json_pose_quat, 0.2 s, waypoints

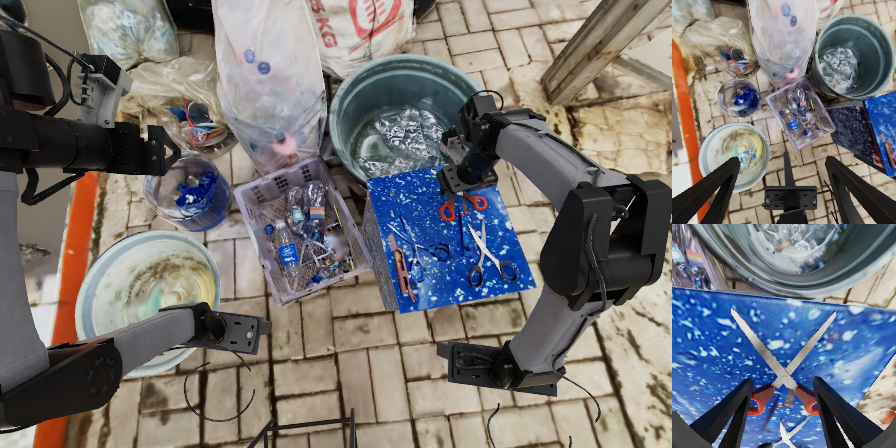R 383 -214 17, -1 0 -100, 40 -92 -1, 67. L 273 353 297, 46 -2 -89, 2 -100 3, 92. Camera 55 0 713, 29 9 -95, 12 -99 -6
{"right": {"position": [0.383, -0.214, 0.017], "rotation": [0.002, -0.979, -0.204, 0.004], "gripper": 0.067}, "left": {"position": [0.273, 0.353, 0.297], "rotation": [0.012, 0.971, 0.011, 0.238], "gripper": 0.092}}

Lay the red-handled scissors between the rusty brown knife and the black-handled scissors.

{"right": {"position": [0.383, -0.214, 0.007], "rotation": [0.002, -0.979, -0.204, 0.003]}}
